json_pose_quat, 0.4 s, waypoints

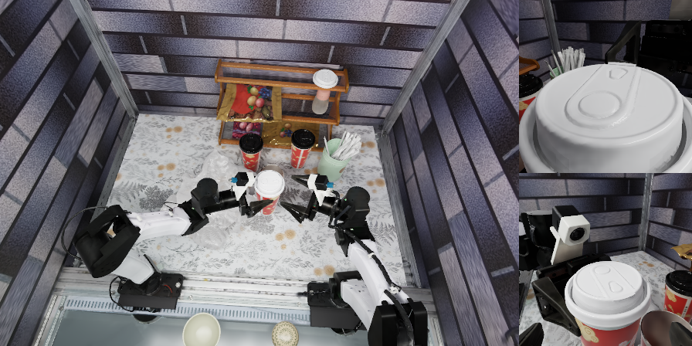R 233 -120 276, 34 94 -1, 94 -34 -2, 94. L 252 -44 233, 34 -94 -4, -94 -34 1, 78. Camera -161 -34 1002, 53 1 -85, 6 -100 2
{"right": {"position": [0.233, -0.120, 0.276], "rotation": [0.409, -0.586, -0.402, -0.573], "gripper": 0.094}, "left": {"position": [0.252, -0.044, 0.233], "rotation": [0.400, 0.593, -0.410, 0.565], "gripper": 0.078}}

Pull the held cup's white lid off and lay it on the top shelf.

{"right": {"position": [0.234, -0.119, 0.278], "rotation": [0.408, -0.584, -0.401, -0.576], "gripper": 0.095}, "left": {"position": [0.251, -0.043, 0.235], "rotation": [0.401, 0.591, -0.409, 0.568], "gripper": 0.076}}
